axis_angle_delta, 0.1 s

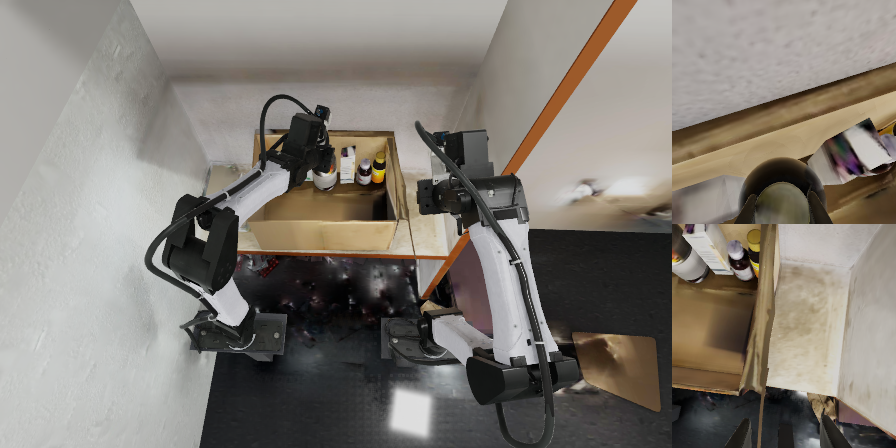R 247 -188 643, 55 9 -83, 16 -99 0, 36. L 445 51 535, 73 -25 -64, -32 -95 -1, 25. Camera -154 -14 1269, 46 3 -89, 4 -100 -1

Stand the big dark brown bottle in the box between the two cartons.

right position: 0.0 0.0 0.0; rotation: 0.17 -0.68 -0.72 0.1; gripper: 3.5
left position: -0.2 -0.2 -0.4; rotation: 0.02 0.94 -0.35 1.2; gripper: 4.8
